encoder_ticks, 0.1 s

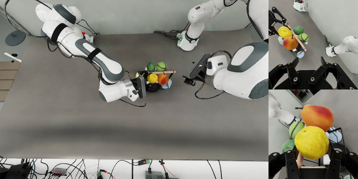R joints 16 52 32 -73 48 118 -64, 473 124 257, -48 78 -40, 75 13 -65, 63. L joints 21 27 -42 -83 -8 71 97, 469 328 354, -62 -19 -76, -71 55 44, 88. Camera 797 35 936, -34 -4 -94, 0 100 -4
2230,2636,2417,1215,2592,3394,1324,63,2290,2352,1565,1109,1960,2851,3149,88

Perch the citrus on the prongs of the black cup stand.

2222,2631,2418,1195,2595,3396,1312,23,2290,2352,1565,1109,1960,2851,3149,88
